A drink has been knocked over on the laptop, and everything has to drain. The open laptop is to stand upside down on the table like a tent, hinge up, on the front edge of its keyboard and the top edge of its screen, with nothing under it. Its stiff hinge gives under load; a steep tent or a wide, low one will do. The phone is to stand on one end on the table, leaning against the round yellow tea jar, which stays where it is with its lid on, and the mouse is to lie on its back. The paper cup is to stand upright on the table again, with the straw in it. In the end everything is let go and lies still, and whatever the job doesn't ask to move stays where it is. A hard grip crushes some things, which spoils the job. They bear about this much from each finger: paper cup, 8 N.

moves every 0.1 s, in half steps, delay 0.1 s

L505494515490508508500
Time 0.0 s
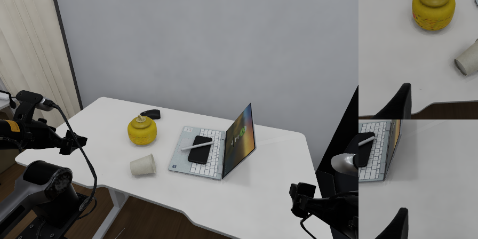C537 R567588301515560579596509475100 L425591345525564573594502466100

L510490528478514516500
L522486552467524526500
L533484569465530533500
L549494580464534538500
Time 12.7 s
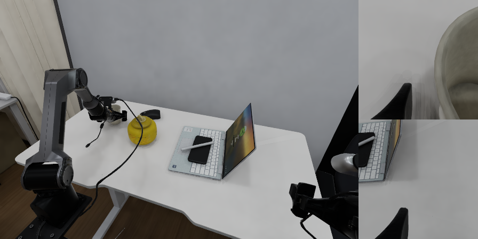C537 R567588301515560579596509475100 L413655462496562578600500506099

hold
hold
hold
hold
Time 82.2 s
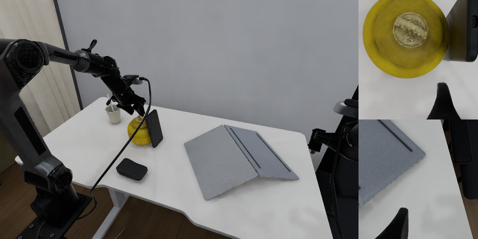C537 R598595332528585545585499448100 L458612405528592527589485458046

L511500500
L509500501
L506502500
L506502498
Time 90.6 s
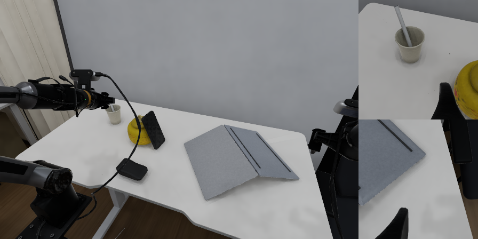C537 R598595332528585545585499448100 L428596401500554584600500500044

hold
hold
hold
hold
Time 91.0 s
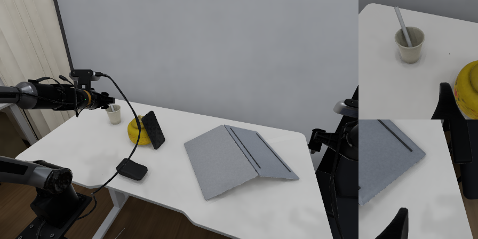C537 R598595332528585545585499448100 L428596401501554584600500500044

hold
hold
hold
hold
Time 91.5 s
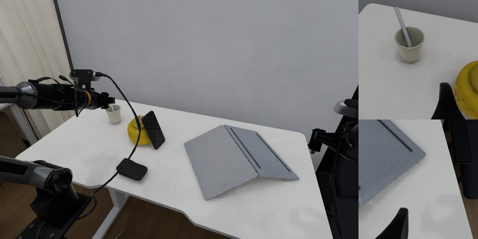C537 R598595332528585545585499448100 L428596401501554584600500499044

done
